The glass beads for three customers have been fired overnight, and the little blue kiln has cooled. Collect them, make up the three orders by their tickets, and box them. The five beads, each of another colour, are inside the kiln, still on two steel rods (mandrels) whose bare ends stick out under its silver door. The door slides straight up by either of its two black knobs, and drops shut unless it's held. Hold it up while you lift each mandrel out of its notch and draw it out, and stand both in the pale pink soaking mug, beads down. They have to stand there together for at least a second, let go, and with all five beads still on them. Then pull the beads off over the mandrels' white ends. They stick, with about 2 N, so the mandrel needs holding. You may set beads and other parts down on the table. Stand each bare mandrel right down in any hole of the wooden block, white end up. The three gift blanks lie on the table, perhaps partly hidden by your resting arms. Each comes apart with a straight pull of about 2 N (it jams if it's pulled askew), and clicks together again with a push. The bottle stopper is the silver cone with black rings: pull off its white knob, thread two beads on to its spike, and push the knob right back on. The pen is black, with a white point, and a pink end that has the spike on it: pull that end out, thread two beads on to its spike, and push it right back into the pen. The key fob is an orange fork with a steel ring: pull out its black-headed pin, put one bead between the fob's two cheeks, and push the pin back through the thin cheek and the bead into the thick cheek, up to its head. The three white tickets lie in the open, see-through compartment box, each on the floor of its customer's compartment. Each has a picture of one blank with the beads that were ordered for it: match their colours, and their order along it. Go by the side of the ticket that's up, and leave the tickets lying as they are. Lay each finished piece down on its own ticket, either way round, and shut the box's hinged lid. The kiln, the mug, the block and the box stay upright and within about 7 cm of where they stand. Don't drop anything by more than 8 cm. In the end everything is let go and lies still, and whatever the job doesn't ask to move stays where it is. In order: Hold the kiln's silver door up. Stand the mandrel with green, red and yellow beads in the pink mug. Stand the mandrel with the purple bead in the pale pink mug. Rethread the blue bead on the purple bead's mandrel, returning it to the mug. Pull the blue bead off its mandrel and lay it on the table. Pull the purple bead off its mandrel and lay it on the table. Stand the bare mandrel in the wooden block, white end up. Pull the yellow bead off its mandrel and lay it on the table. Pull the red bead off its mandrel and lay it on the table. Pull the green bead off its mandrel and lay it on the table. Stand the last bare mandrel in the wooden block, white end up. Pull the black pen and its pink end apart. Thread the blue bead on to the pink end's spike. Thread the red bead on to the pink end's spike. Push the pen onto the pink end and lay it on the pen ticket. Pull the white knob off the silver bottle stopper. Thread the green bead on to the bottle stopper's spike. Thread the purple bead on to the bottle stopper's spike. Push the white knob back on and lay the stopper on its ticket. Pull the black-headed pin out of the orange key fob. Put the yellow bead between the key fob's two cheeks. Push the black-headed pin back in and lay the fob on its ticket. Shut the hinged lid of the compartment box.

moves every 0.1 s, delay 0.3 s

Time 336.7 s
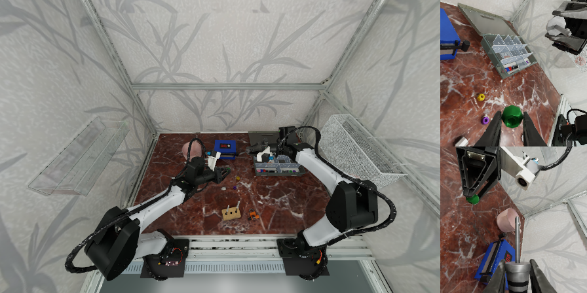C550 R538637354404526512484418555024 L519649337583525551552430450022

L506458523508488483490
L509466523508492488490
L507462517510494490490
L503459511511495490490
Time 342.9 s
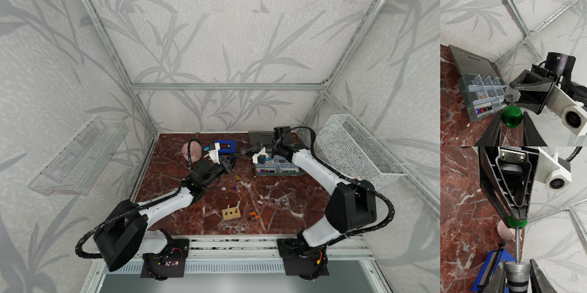C550 R532636351404526508482417553024 L525634345576501565541422453022

R500501499 L509504505
R500501499 L510504505
R500501499 L510504504
L510504504
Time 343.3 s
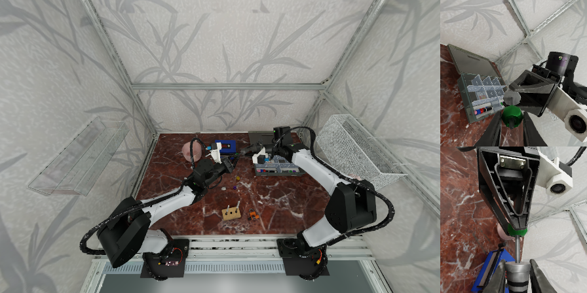C550 R532636350404526508482417553024 L527634346576501565542422453022

L511503504
L510503504
L508503503
L505503501
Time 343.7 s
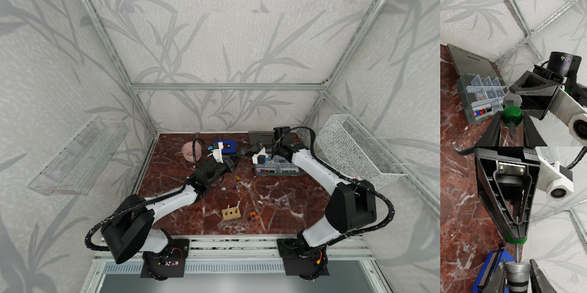C550 R532637350404526507482417553024 L529635347575501566542422453022

L505503501
L505503501
L504503501
L503502500
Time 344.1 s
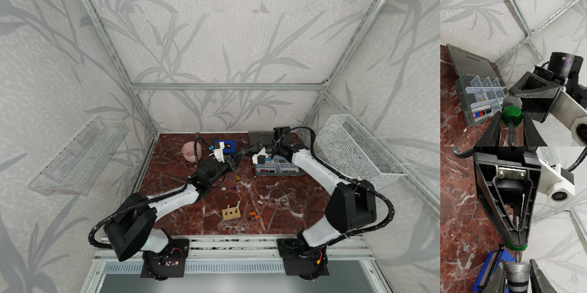C550 R532637350404526507482417553024 L530635348575501566542422453022

L502501499
hold
hold
hold
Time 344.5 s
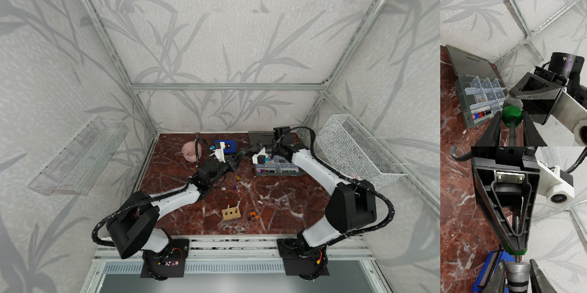C550 R532637350404526507482417553024 L530635348575500566542422453022

L500501500500500500508
L500500500
L500500500500500500517
L500500501500500500516
L486498492500500500510
L471496485
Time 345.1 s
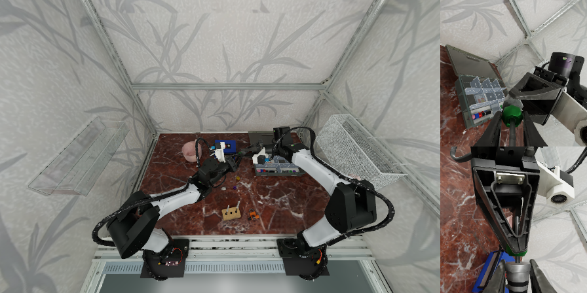C550 R532637350404526507482417553024 L531635348575500566542422453032

L459496477
L451497474499499501500
L463524480492499512500
L478555485485500524500
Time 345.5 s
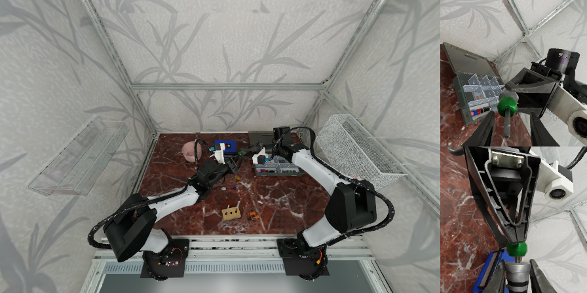C550 R532637350404526507482417553024 L527634343577499564540423451037

L492585489478502536516
L497602490474502544516
L499598490473502547509
L501592490474503548500
